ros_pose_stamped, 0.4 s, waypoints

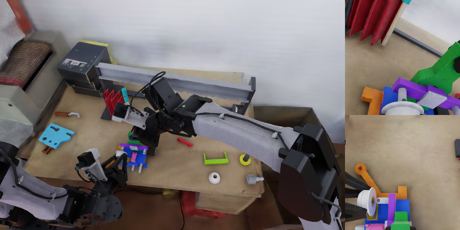R 250 132 116, -2 71 -70, 100 4 1, 14. L 195 169 60, 98 -8 -16, 0 -87 49, 29. Camera -49 -39 673, 57 10 -81, 17 -99 0
right_pose: {position: {x: 0.2505, y: 0.1318, z: 0.1164}, orientation: {x: -0.638, y: -0.667, z: -0.270, w: 0.276}}
right_gripper: {position: 0.0136}
left_pose: {position: {x: 0.1949, y: 0.1690, z: 0.0599}, orientation: {x: 0.744, y: 0.163, z: 0.619, w: 0.192}}
left_gripper: {position: 0.0291}

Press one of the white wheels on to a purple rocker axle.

right_pose: {position: {x: 0.2431, y: 0.1191, z: 0.0903}, orientation: {x: -0.651, y: -0.671, z: -0.236, w: 0.264}}
right_gripper: {position: 0.0000}
left_pose: {position: {x: 0.2052, y: 0.1698, z: 0.0600}, orientation: {x: 0.744, y: 0.162, z: 0.619, w: 0.191}}
left_gripper: {position: 0.0157}
